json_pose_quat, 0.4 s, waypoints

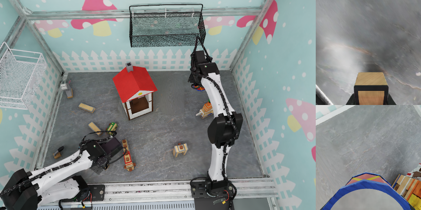R 493 -284 203, 44 -26 -86, -47 -88 3, 72. L 126 225 54, 14 21 -97, 83 -55 0, 31. Camera -105 -27 986, 51 -3 -86, -3 -100 2
{"right": {"position": [0.493, -0.284, 0.203], "rotation": [0.075, 0.937, -0.230, 0.252], "gripper": 0.072}, "left": {"position": [0.126, 0.225, 0.054], "rotation": [0.058, -0.873, -0.470, -0.112], "gripper": 0.031}}

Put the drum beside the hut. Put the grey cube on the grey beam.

{"right": {"position": [0.445, -0.242, 0.239], "rotation": [0.076, 0.936, -0.223, 0.263], "gripper": 0.032}, "left": {"position": [0.127, 0.223, 0.063], "rotation": [0.048, -0.878, -0.464, -0.107], "gripper": 0.000}}
